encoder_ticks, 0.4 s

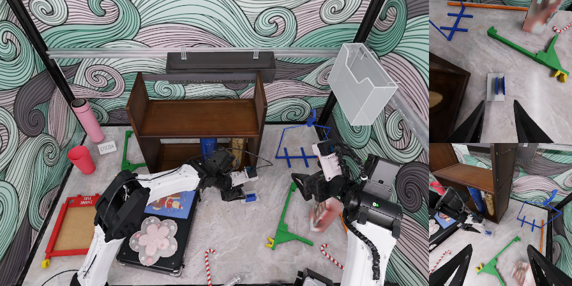R joints -26 53 63 -54 -43 -35, 255 -308 313, 79 38 -49, 44 -90 1, 89. L joints -48 127 95 -22 22 27, 327 -148 84, 10 -65 -75, -99 -14 -1, 47. Camera -127 -54 880, 65 0 -76, -1 -100 -1
1749,2655,2761,1433,1553,1653,89,1500,3492,3127,1800,2293,2357,47

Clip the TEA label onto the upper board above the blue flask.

1749,2655,2761,1433,1553,1653,90,1474,3601,3194,1845,2263,2319,45
